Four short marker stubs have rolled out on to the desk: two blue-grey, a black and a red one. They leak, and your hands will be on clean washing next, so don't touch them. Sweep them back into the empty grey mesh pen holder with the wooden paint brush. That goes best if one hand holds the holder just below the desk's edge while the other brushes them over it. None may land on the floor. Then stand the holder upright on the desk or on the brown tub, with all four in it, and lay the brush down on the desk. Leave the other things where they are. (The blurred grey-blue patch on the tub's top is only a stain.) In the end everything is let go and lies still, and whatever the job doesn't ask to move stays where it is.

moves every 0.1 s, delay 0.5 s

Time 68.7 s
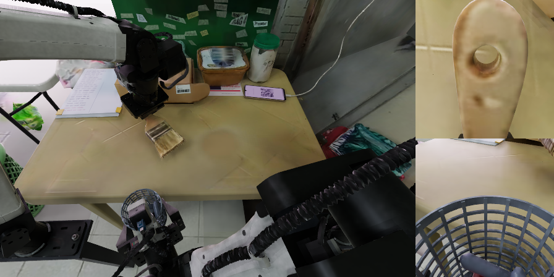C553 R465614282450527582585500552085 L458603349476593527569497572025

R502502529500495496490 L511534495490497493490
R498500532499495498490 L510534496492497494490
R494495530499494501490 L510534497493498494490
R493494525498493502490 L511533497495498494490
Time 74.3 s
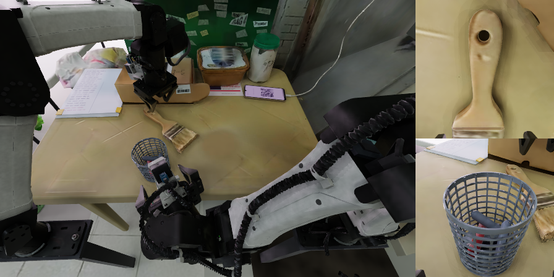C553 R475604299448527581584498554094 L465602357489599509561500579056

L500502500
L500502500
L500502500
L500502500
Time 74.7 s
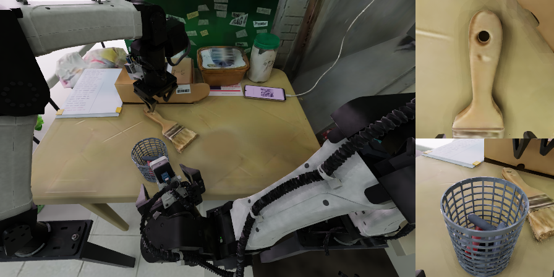C553 R476603298450526582585498552094 L465602357489599509561500579056

L500502500
L500502500
L500502500
hold
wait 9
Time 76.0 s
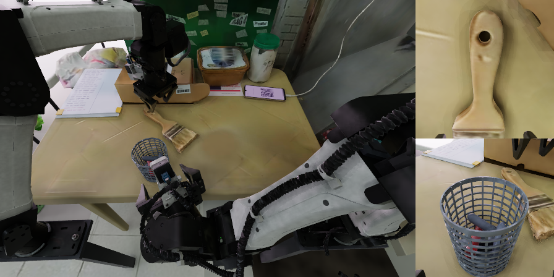C553 R476603299450526582585498552094 L465602357489599509561500579056

hold
hold
hold
hold
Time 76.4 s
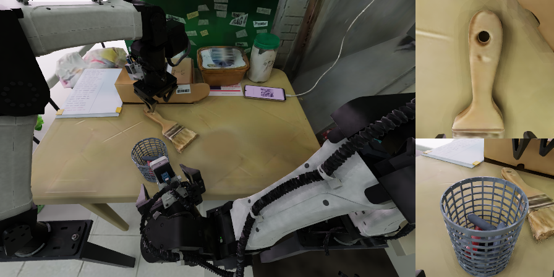C553 R476603299450526582585498552094 L465603358489599509561500579056

hold
hold
hold
hold
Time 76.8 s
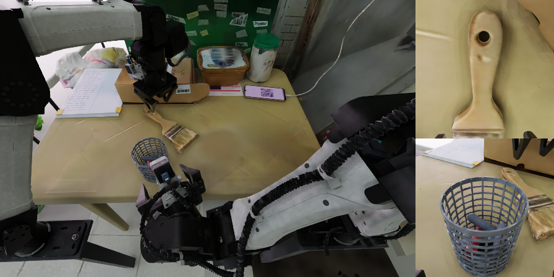C553 R476603299450526582585498552094 L465603358489599509561500579056

done
